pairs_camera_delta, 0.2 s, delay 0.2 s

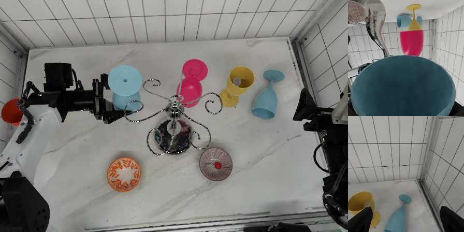R 368 -52 546, 10 -86 49, 100 8 -6, 92. L -132 -49 632, 98 -6 20, -11 -96 24, 79. Camera 802, 2 -32 -95

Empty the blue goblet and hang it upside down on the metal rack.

R: position x=+0 y=+0 z=+0 rotation rx=+0.0 ry=+0.0 rz=+0.0 | L: position x=+9 y=+15 z=+8 rotation rx=-6.8 ry=+4.2 rz=+0.6 grip=-6
